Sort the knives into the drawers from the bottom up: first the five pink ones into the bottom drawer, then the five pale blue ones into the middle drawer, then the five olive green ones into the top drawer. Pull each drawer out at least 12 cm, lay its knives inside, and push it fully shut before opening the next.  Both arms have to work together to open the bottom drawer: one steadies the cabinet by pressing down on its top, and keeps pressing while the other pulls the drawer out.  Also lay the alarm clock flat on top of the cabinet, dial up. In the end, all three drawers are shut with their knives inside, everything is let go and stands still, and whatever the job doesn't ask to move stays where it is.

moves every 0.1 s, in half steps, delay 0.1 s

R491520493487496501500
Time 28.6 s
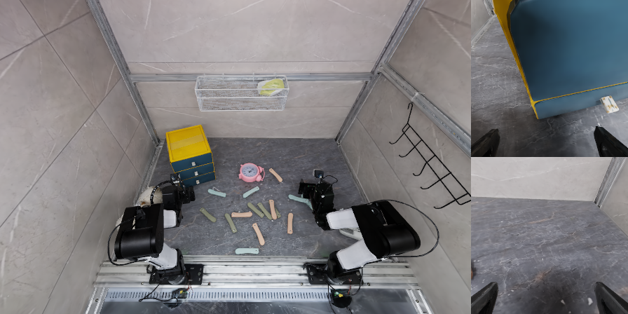C550 R593697377516532593599491486093 L432708373490552585599497513092

R481538484475490502500
R447540481466478501500
R418526484463468505500
R373490492464456506500
R348468494463448505500
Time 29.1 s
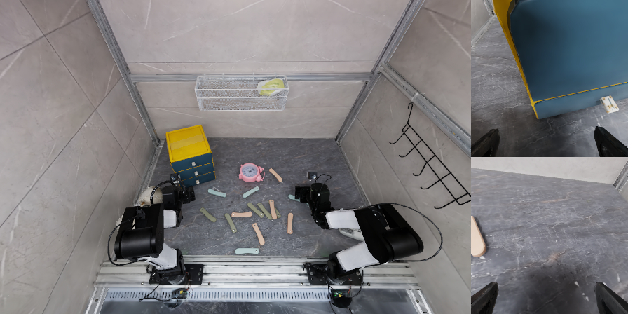C550 R583703374503548587599490502093 L432708373490552585599497513092

R334480486460442502500
R336504475454440498500
R343532465448440489500
R344546463446440484500
R341540462450438478489
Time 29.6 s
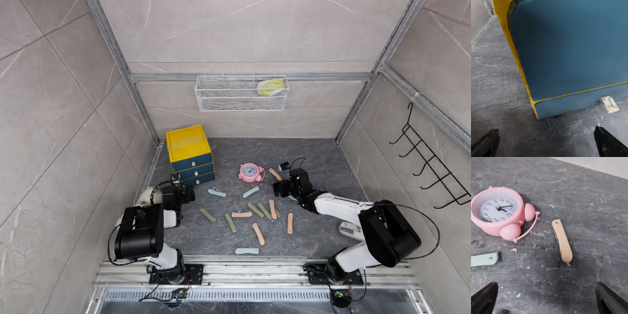C550 R552698375475564573592494538093 L432708373490552585599497513092

R342526459453436476489
R343518457457434475484
R346518453458432472489
R354526450461432469484
R359534446462432466490
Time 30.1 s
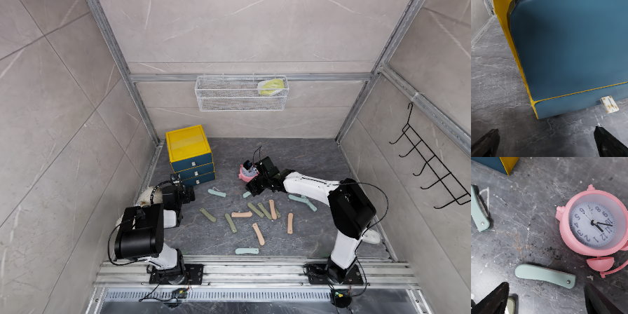C550 R516700373460582542569497573069 L432708373490552585599497513092

R372536451469440467485
R381532458475446471489
R409524468483458479485
R431516479489468485490
R462512481491480489495
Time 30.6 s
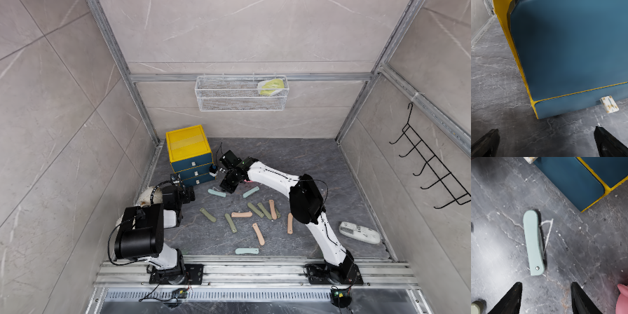C550 R484704372460590519539498592043 L432708373490552585599497513092

R475510487492486492500
R491512484493490494500
R499512483493492494500
R503512481493494494500
R501512482494496496500
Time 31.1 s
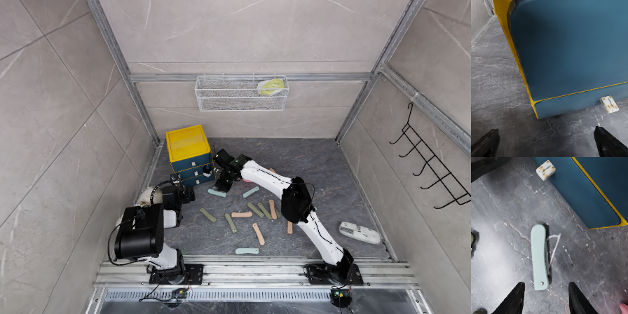C550 R481704373460590517535498594042 L432708373490552585599497513092

R498510484494496496500
R498510486494496496500
R498508486495496498500
R500506489
R500502496
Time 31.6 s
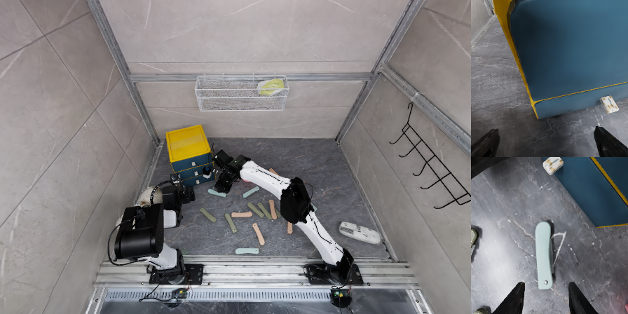C550 R481705371461591515533499594042 L432708373490552585599497513092

hold
hold
hold
hold
R492510506503496503500
R483518511507492506500
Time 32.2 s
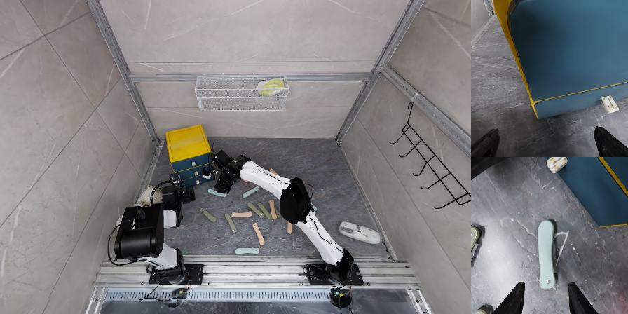C550 R481705370461591513533500595042 L432708373490552585599497513092

R479544511504492505500
R480572508501496502500
R486580504499498498500
R489574500498498496500
R489546500
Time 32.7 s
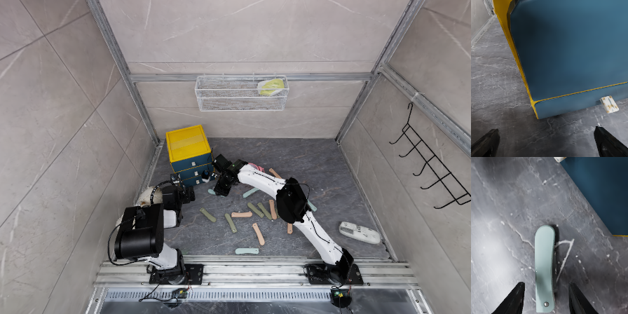C550 R479716371462592512530500596042 L432708373490552585599497513092

R488524503503500501500
R491508504
R495506504
R498506505
R500508504
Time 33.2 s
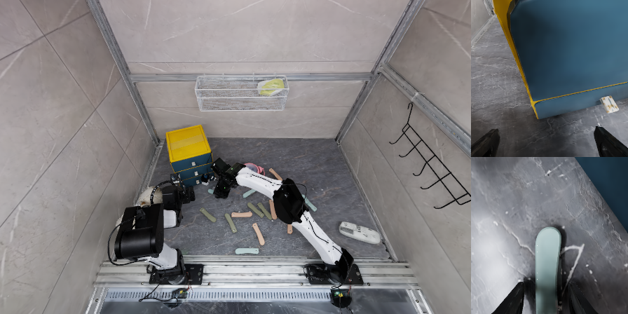C550 R477718371461591512529500596042 L432708373490552585599497513092

R499508503
R499508503
R501508502
R501508502
R503504501
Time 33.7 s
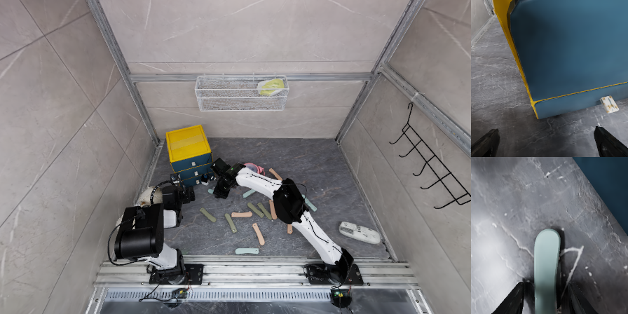C550 R477719371461591512529500596042 L432708373490552585599497513092

R503504501
R503504501
R503504501
R503504501
R502504499
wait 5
R502502499497500499468
R501504497497500499468
R502504499499500498483
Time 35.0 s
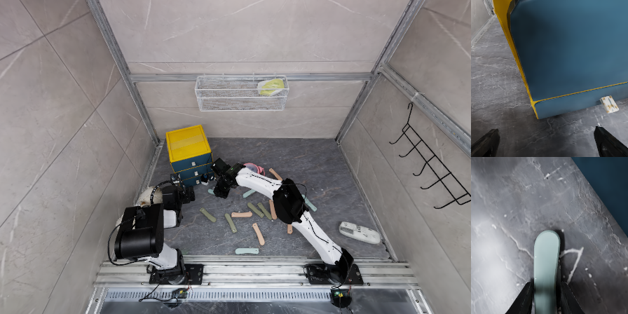C550 R477719371460591513529499596025 L432708373490552585599497513092

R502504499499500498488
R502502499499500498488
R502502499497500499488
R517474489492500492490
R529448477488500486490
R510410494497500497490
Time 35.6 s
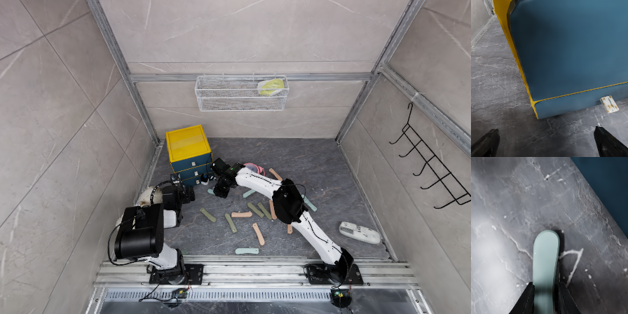C550 R478718370464593511529501596023 L432708373490552585599497513092

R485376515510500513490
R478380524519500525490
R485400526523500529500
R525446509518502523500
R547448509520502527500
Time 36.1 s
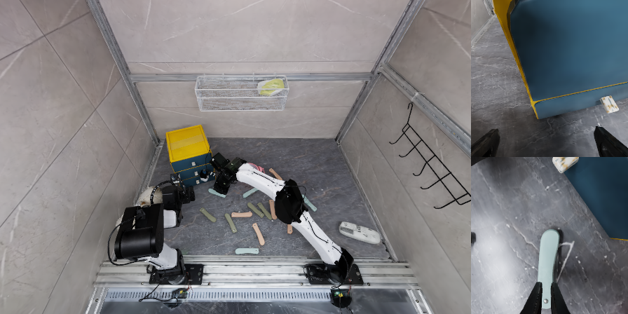C550 R479712370463592511529500596010 L432708373490552585599497513092

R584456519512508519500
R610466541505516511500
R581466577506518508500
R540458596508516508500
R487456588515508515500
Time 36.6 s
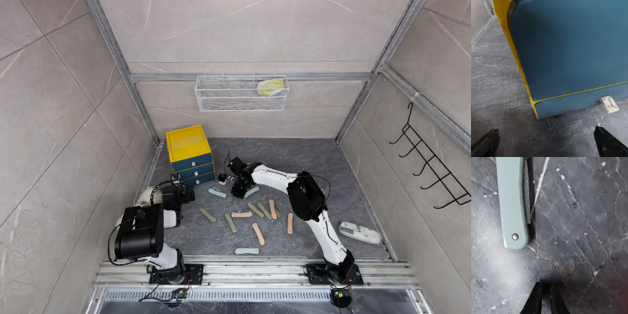C550 R500718372468594511539503592010 L432708373490552585599497513092

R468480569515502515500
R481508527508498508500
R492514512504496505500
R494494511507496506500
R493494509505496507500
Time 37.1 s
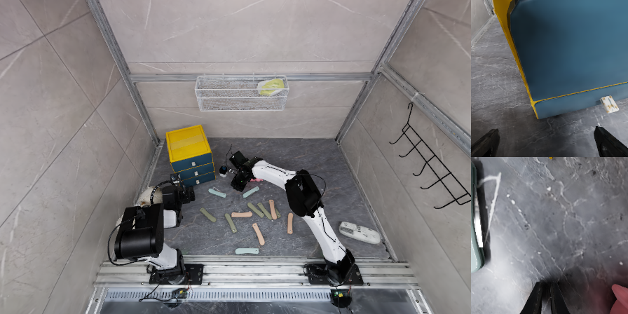C550 R499719381466593516542501591010 L432708373490552585599497513092

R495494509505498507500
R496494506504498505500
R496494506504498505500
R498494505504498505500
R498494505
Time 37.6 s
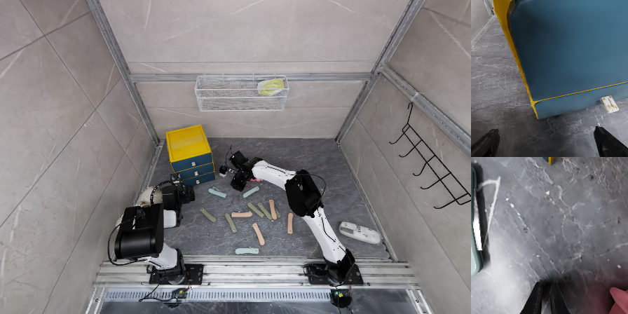C550 R498719381465592517542500591010 L432708373490552585599497513092

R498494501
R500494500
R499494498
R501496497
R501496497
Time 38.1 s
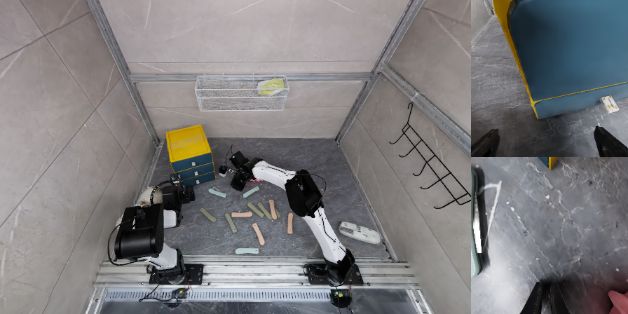C550 R498719382463591518541499591010 L432708373490552585599497513092

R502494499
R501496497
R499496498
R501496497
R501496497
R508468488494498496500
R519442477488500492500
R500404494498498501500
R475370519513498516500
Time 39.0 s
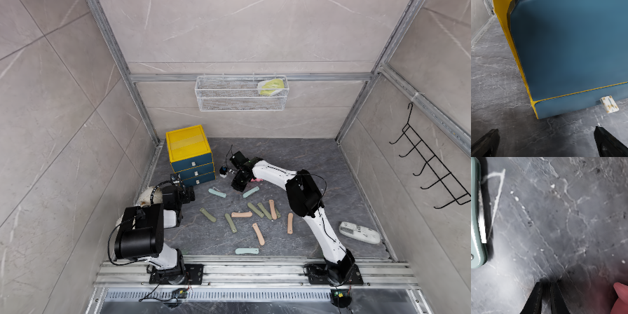C550 R500717379467594513541502591010 L432708373490552585599497513092

R476378514519496525500
R488394496520496528500
R509438464509498516509
R519474447500500504509
R469484457497498497515
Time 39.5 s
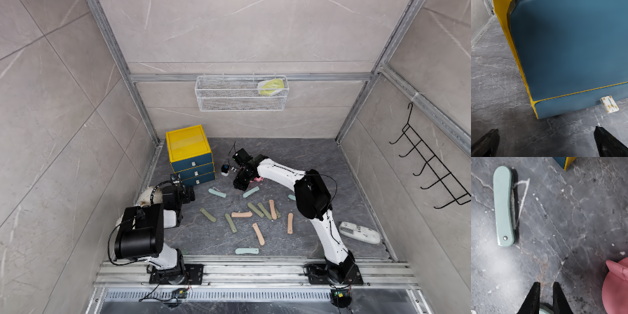C550 R502710375463592514540502592016 L432708373490552585599497513092

R419486460497496493510
R376460482506494500515
R372456494510494502511
R419474503507500501509
R455486512505506502500
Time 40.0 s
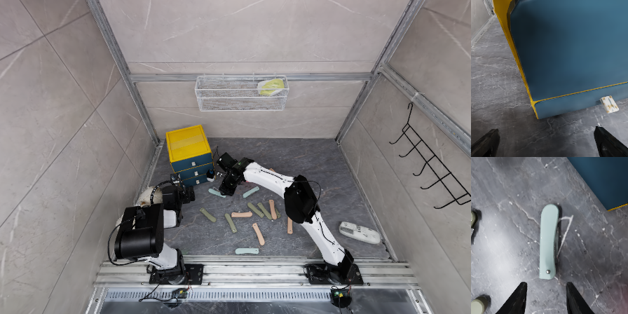C550 R483707368462592512531501595039 L432708373490552585599497513092

R491496515502508499500
R498494516502508499500
R495486515503508501500
R494480518505508502500
R492480518506506504500
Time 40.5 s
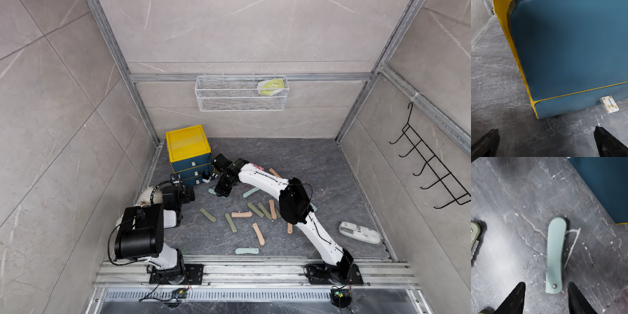C550 R481709368463592511532502595041 L432708373490552585599497513092

R494482518505506502500
R495486513503506503500
R498492510
R502500504
hold
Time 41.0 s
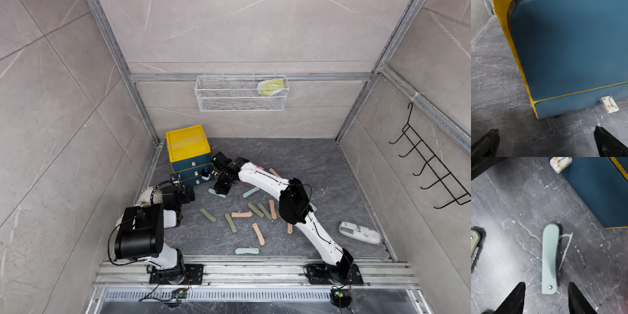C550 R480706369462591514534500594041 L432708373490552585599497513092

hold
hold
R491508510503502503500
R483514518507506506500
R481538517504504505500
R481560512
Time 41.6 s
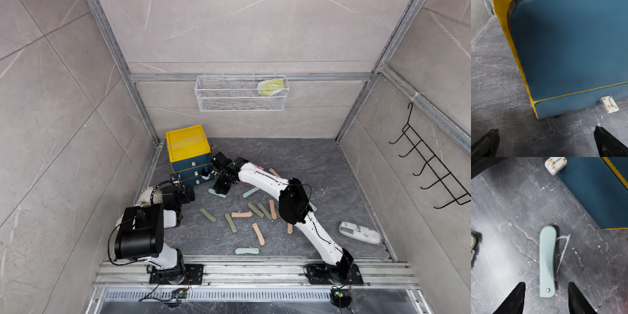C550 R478707371461591516536499593041 L432708373490552585599497513092

R488572503499502498500
R493572499
R493550499498500496500
R490530498
R490514498
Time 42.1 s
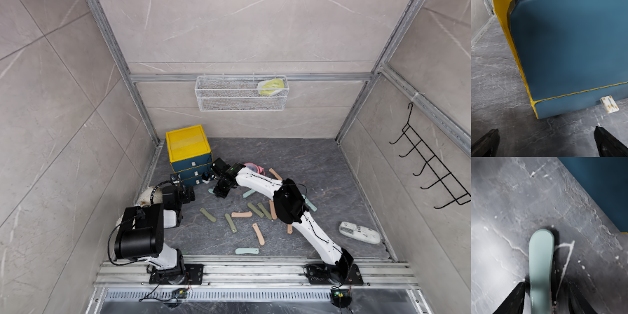C550 R478718372463592515538500593041 L432708373490552585599497513092

R490506498
R492506497
R492506497
R492506497
R494506496
R494506496
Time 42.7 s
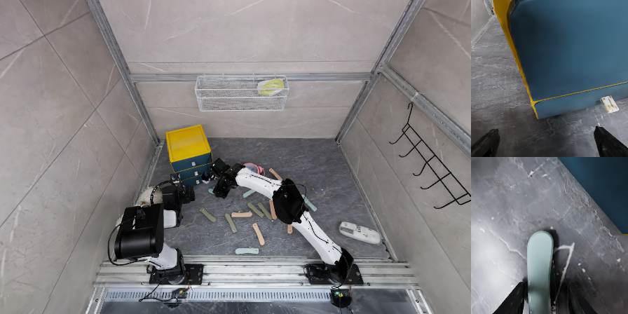C550 R478719372463592516538499593041 L432708373490552585599497513092

R497506497
R499506498
R501506497
R501506497
R501506497
R501506497
R501506497
R501506497
R501506497
R501504497497500499469
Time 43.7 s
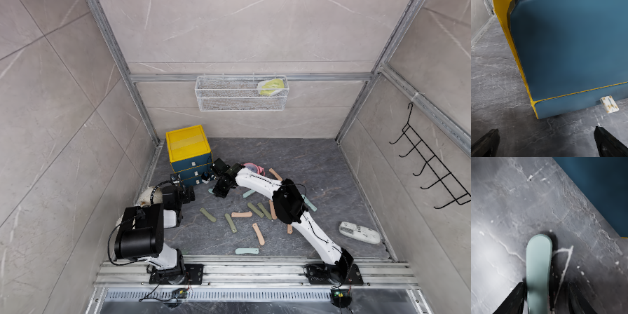C550 R477719373462591516538499593041 L432708373490552585599497513092

R501502497497500499469
R503502497499500498483
R504502498499500498488
R506502498499500498488
R506502498499500498488
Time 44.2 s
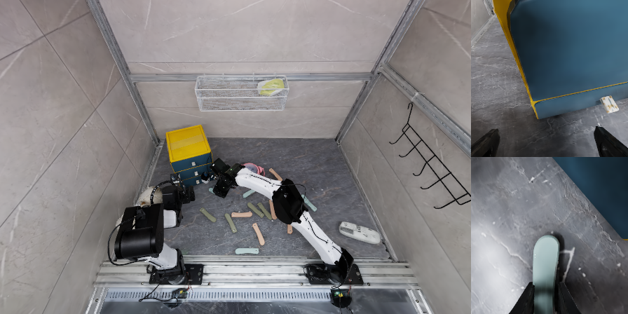C550 R477719373462591516538500593023 L432708373490552585599497513092

R506502498
R506502498
R503502497
R503502497
R503502497
R503502497
R503502497
R503502497
R503502497
R514476488493500494490
R526450479488500488490
R510414492496500495490
R487386510507498506490
R476386521517498519490
R479400522521496524490
R508442503519494520490
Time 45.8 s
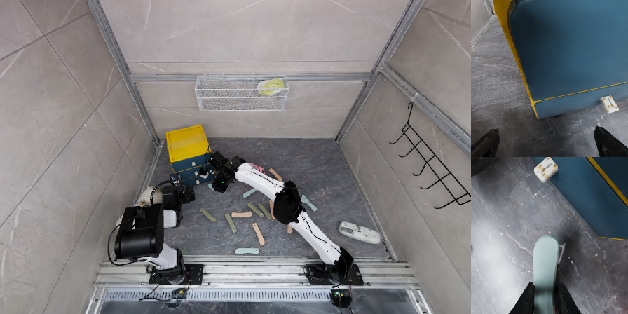C550 R478711372465592515538500593023 L432708373490552585599497513092

R516440502524492527490
R539438499522492528490
R544438508520492528490
R558446545510500520490
R567454578502508510490
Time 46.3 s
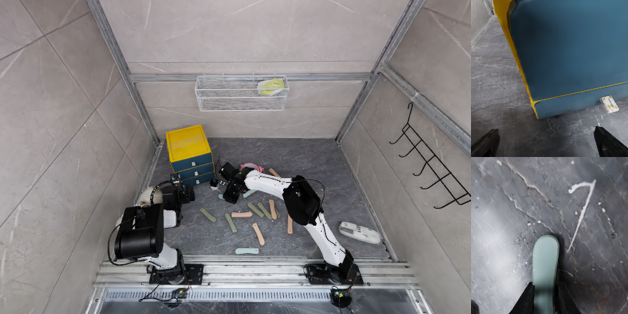C550 R491718364467594512535501594023 L432708373490552585599497513092

R534450603506510508490
R500446606509508511490
R468468580512500514490
R463492548510496513490
R477504518506496508490
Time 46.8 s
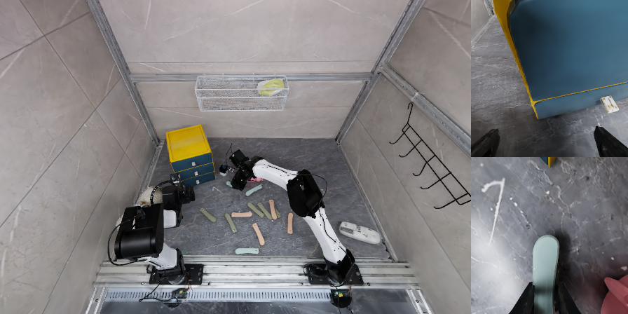C550 R499717381466593516543500590023 L432708373490552585599497513092

R482500514504496509490
R487496510503496507490
R488494507502496506490
R490494506502496506490
R492494506502496504490
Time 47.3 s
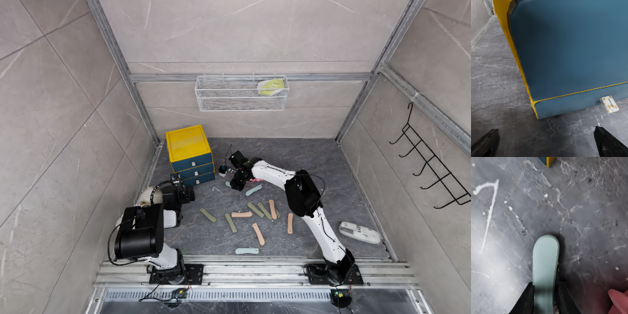C550 R498719382465592517542499591023 L432708373490552585599497513092

R492494506502496504490
R491494504
R491494504
R492494506
R493494505
R494494502
R496494502
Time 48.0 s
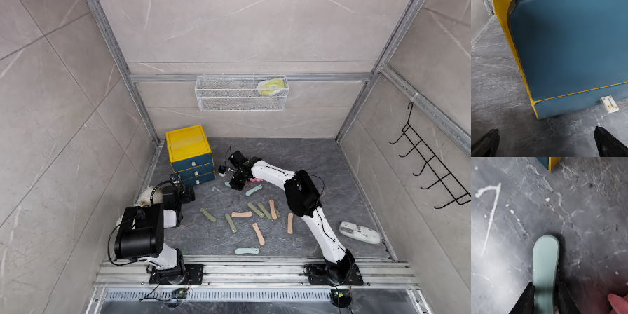C550 R497719382464592517541499591023 L432708373490552585599497513092

R496494502
R496494502
R498496501
R499496503
R501496502
R499496503
R498496501
R498496501
R501496502
R501496502501502502514 L501512480487498501485
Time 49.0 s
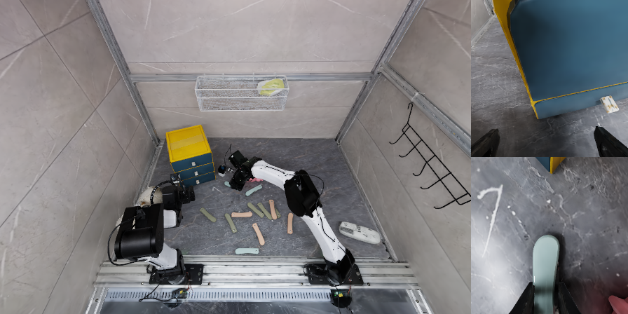C550 R497719382464592517541500591023 L432708373490552585599497513092

R501494502501502502511 L500522459474496500485
R506466493497504499508 L504494442468494502476
R513438484497506497500 L507462432467494503484
R493396503510520513500 L516424433470494506476
R468358528526534531500 L519410431471492508484
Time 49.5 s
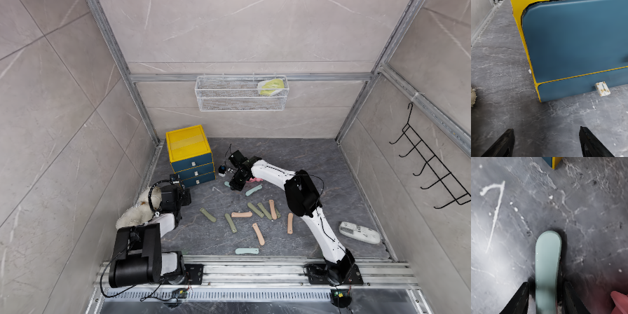C550 R497718381465592515542501591034 L433702367488559580599500515058

R451346540545560546500 L528400437468494507477
R442350543556582557500 L532394441466496507484
R417382515561590559500 L539382464467500505476
R393406497565592562500 L547372483469504504484
R372438477568584560505 L543376521468508500477
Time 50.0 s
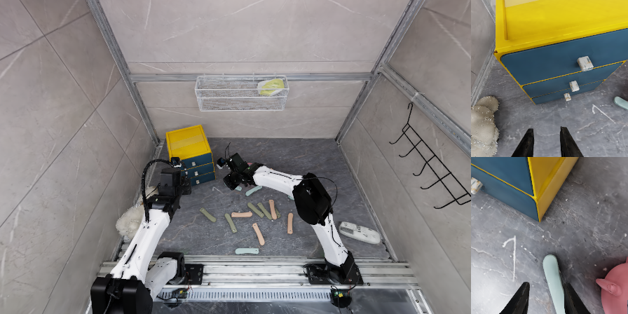C550 R488704381458578547570495571034 L442670364488562578599504511020

R366458469572580559505 L538386551467510499484
R385494483562568550506 L515420589469508498500
R411526494551560540500 L501446612472508494500
R446508510539546531500 L485498625471508493500
R466474523531536528500 L474532632472508494500
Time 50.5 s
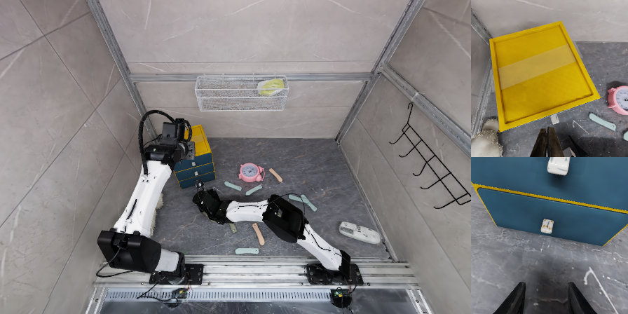C550 R458714367464547581589492545041 L447644388493570571600503506000

R487446527523528525500 L478554615476510495500
R495438524518522523500 L483554600483510496500
R503452518513516516500 L488534570490508496500
R508468514511514511500 L491512551497506497500
R507474512508512510500 L495500526
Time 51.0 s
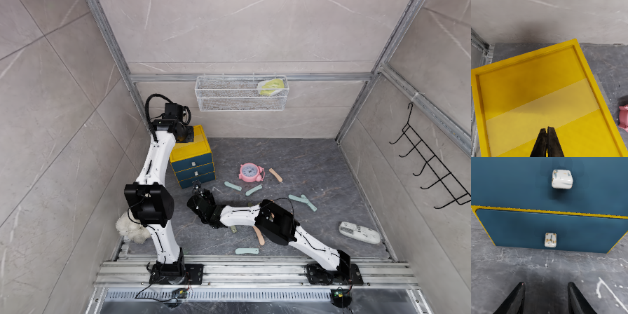C550 R455710370467538587593495537041 L443653409497577564600501504000

R506476510508510508500 L498502510
R506480508505508507500 L498508501
R502484506504506505500 L498510501
R502488504 L496510502
R498490501 L496510502
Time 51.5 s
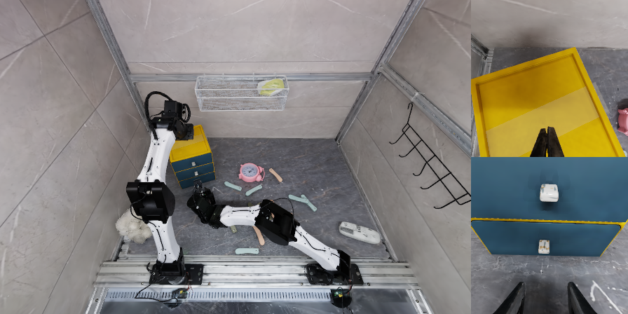C550 R456708371471534589595497532041 L443652410498576564600501503000

L496508502
L498506501
hold
hold
hold
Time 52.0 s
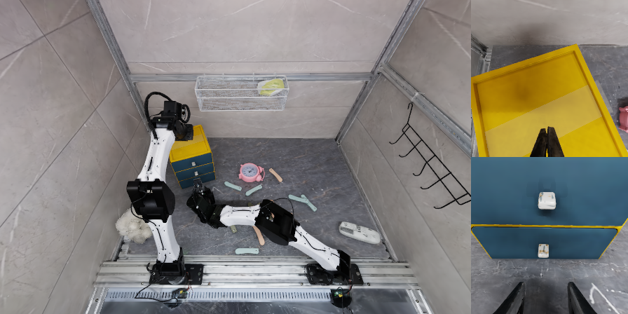C550 R456707371471533590595498532041 L442653410498578563600501502000

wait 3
R494510507498496494500 L500500506504500500500
R490518513496496491500 L500500511506500500500
R480526536497496493500 L499512513507500501500
R477542555497496493500 L498524512506500500500
R484550561496498491500 L496538506
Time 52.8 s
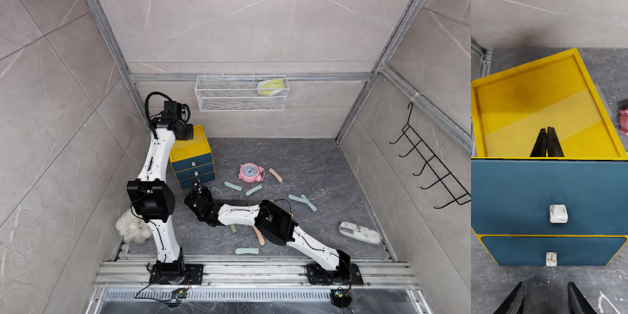C550 R451706374469532589594500533041 L442656411498577564600501502000

R494550565496500491500 L497532503506500500500
R502536551497500493500 L496520502509500501500
R499524533498498494500 L496510500512500502500
R500518515500496494500 L497522493504500500500
R499518507500496494500 L496532491
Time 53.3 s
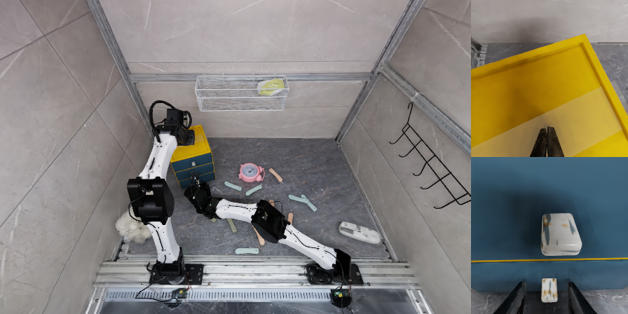C550 R450710383471533590595501531041 L442662412498576565600500502000

R502522504499496492500 L496538486
R501520502497496493500 L498542484492500501500
R501520502497496493500 L497542482487500501500
R501520502498496494500 L497542482487498501500
R503518503500498494500 L497542482487498501500
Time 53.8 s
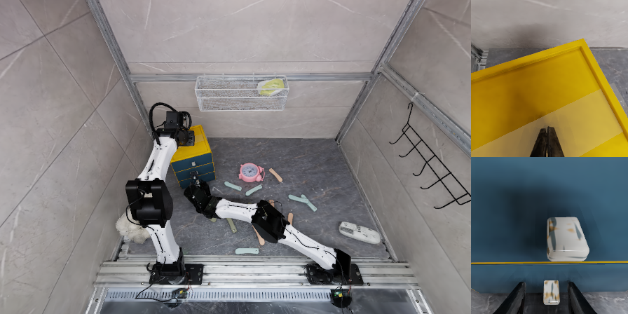C550 R449710383470533589595500532041 L442662413499573568600500502000

R503516503 L497542482487498501500
R504510505 L499542481485498500500
R504504505 L498542479485498500500
R503498503 L498540479485498500500
R502496504 L499540481485498500500
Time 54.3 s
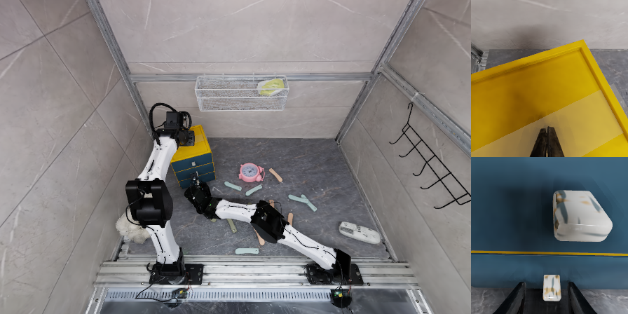C550 R450713383470534589594497533041 L442662413499573569600500502000

R501496502 L499538481485498500500
R500496500 L499536483485500500500
R500496500 L499536483485500500500
R500496500 L499536483485500500500
R500496500 L499538483485500500500
R500496500 L499538483485500500500
R500496500 L499536483485500500500
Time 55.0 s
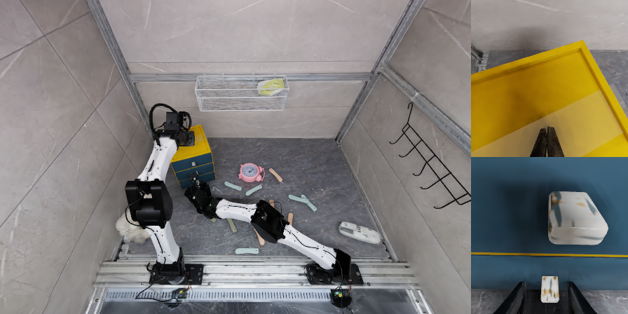C550 R450713384470534589594497533041 L442662413499572569600500502000

R500496500 L499536483485500500500
R500496500 L499536483485500500500
L499536483485500500500
R500496500 L499536483485500500500
R500496500501500502466 L499532483485500500500
R500498500501500502466 L499526483485500500500
R500498500501500502483 L499526483485500500500
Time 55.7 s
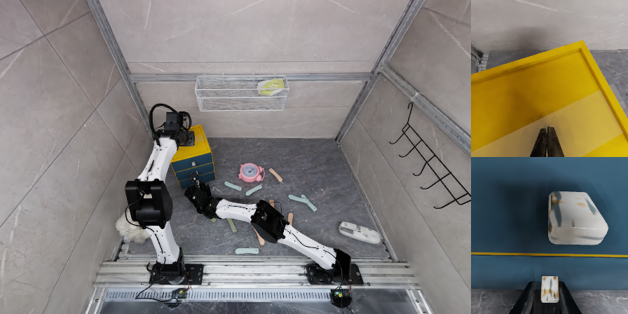C550 R450712384471534589595497532019 L442662413499572570600500502000

R497498497499498503493 L499526483485500500500
R499490492500500506493 L499526483485500500500
R499482487503502512493 L499526483485500500500
R510482466503502512490 L499526483485500500500
R520480449502504510490 L500526485485500500500
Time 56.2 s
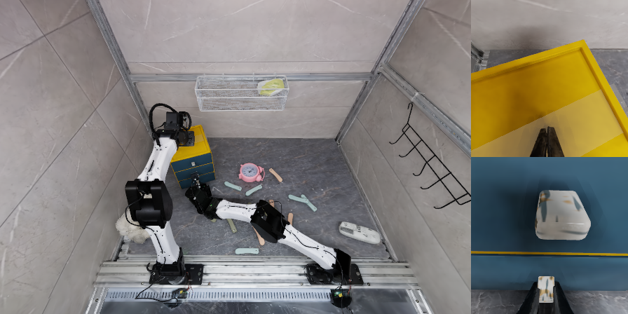C550 R451712383470532590595498532014 L442662413498572569600501502000

R530484427500506504490 L498526486487500499500
R534484415500508504490 L499524487487500501500
R538486409499508503490 L499524487489500500500
R541486405499508503490 L499524487489500500500
R539488406498506501490 L499524487489500500500
